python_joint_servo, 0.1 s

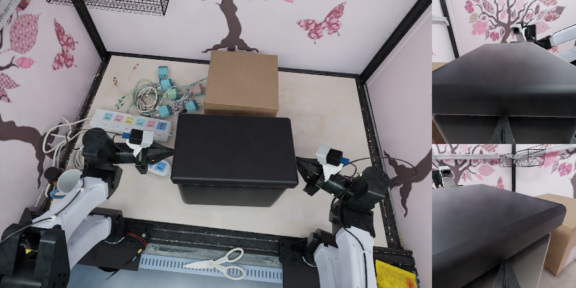R joints -15 37 14 16 -76 -5, 210 -192 227, 49 87 -3, 87 -49 -3, 0. L joints -1 57 16 46 81 -2, 196 131 229, 13 -99 0, -99 -13 -4, 0. Camera -82 0 841, 46 3 -89, 10 -99 2
right.servo_j([-0.269, 0.648, 0.249, 0.282, -1.318, -0.086])
right.gripper.move(0.000)
left.servo_j([-0.020, 0.997, 0.272, 0.799, 1.417, -0.042])
left.gripper.move(0.000)

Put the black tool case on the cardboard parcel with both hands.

right.servo_j([-0.248, 0.615, 0.283, 0.393, -1.388, -0.078])
left.servo_j([-0.038, 0.969, 0.320, 0.879, 1.414, -0.039])
